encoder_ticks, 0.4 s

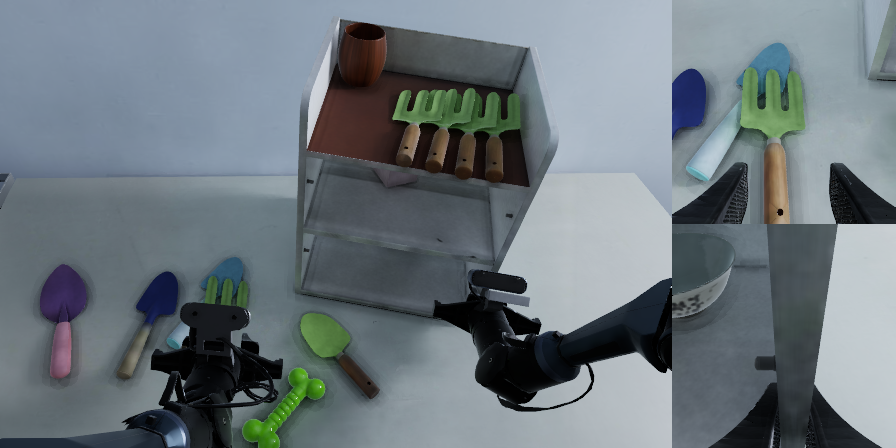R joints 47 114 -39 73 -56 -22, 364 -161 68, 87 -23 -43, -25 -97 1, 11. L joints -24 74 -9 -36 -27 26, 275 253 100, 82 -2 -57, -9 -99 -9, 46. Camera -111 182 728, 70 -12 -71, -9 -99 8
2588,3346,1607,2877,1413,1803,11,1779,2889,1949,1641,1742,2345,46

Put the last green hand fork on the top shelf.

2588,3346,1607,2877,1413,1803,0,1762,2986,1955,1589,1676,2348,46
